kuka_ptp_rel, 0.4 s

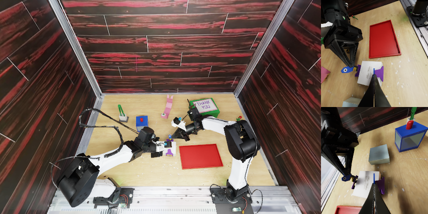R joints 23 111 68 -29 -62 -49, 295 -18 89, -21 87 -45, 94 6 -33, 2. L joints -40 77 35 0 29 44, 217 24 102, 19 -78 -59, -96 -3 -27, 2. Camera -123 50 883, 64 1 -77, 0 -100 -1

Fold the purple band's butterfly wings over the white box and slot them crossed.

R: PTP_REL {A1 -0.94, A2 -3.00, A3 -9.16, A4 10.49, A5 -3.27, A6 -11.37}
R: GRIP(0.0)
L: PTP_REL {A1 6.45, A2 5.86, A3 1.29, A4 3.36, A5 9.59, A6 -11.01}
L: GRIP(0.0)
